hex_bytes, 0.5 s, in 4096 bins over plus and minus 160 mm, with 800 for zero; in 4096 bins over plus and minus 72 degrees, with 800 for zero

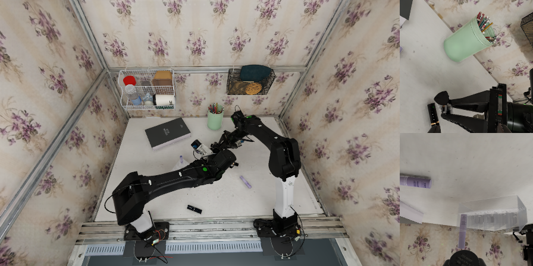R 115 750 518, -68 73 -12, 27 10 -96, 20. L 67 641 441, 4 37 93, 62 -74 27, 42. Camera 879, 1 77 64, 100 -1 0

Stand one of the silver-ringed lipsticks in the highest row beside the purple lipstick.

8037FC7FD8047FE801DEE6646AB8478417DC8A38E5
